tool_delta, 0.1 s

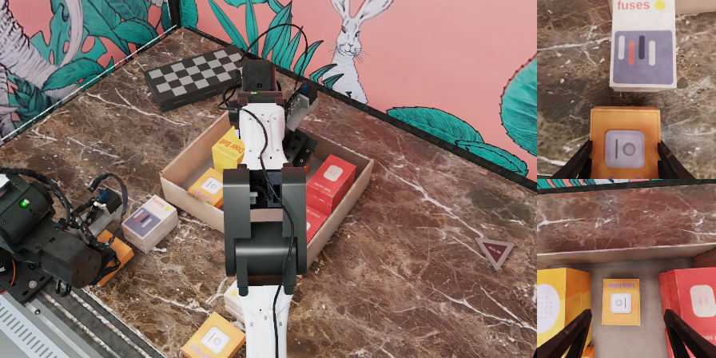R 38 718 684, 32 82 47, 78 5 -62, 83. L -300 776 481, 26 87 42, 80 4 -59, 62. Camera 813, 0 76 65, 100 0 0

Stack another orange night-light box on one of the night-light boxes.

R501499485504500503501 L497512510495500500493
